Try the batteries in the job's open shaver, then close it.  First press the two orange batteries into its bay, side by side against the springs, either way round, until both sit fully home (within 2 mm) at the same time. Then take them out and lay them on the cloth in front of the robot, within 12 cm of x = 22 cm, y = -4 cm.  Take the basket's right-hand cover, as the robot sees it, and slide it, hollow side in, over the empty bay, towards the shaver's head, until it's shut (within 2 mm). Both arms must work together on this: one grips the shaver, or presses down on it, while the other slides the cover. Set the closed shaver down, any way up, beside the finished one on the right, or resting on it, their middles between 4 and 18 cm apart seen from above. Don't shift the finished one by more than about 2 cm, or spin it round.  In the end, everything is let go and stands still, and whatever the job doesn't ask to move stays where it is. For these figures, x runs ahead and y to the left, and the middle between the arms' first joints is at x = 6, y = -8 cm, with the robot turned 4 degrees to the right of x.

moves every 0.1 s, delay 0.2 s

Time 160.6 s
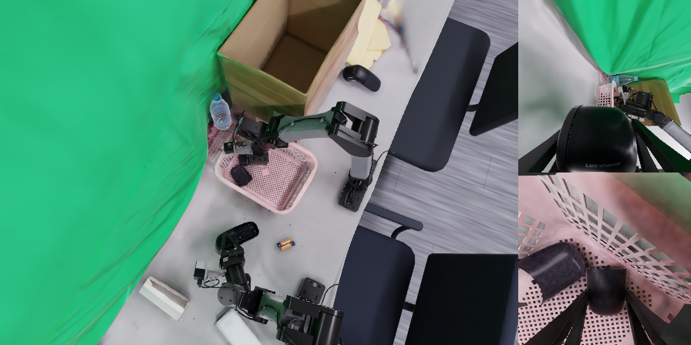C574 R492801346466594496492502600053 L474777274470523593513405528076

R500499500500500500495
R500499500500500500508
hold
hold
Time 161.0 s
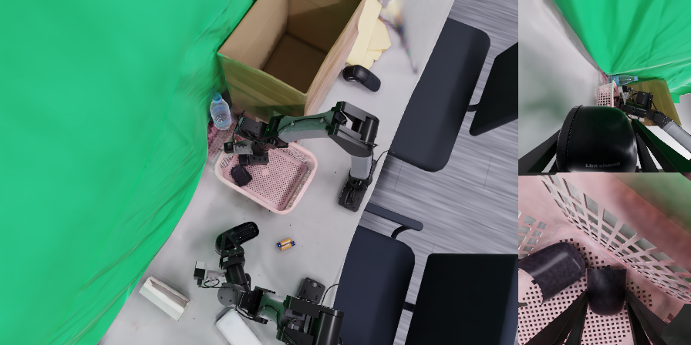C574 R492801346466594496492502600053 L474777274470523593513405528076

hold
R504494501
R508488501
R511469502
R512450501
R509434499
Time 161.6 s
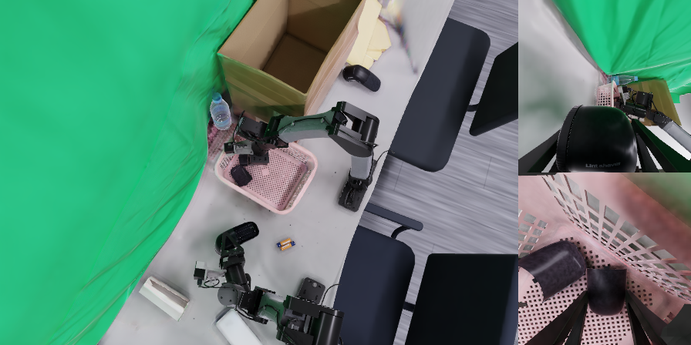C574 R493800346467594495492502600053 L474777274470523593513405528076

R505427498501501503500
R507442484499498503500
R512460470496495502500
R514477464495494501500
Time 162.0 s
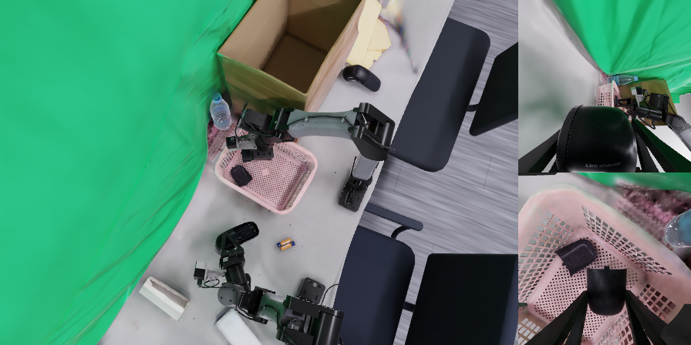C574 R495783345465594496491501600053 L474777274470523593513405528076

R511483459493493502500
R509485457493494503500
R510487454493494504500
R511488452492494504500
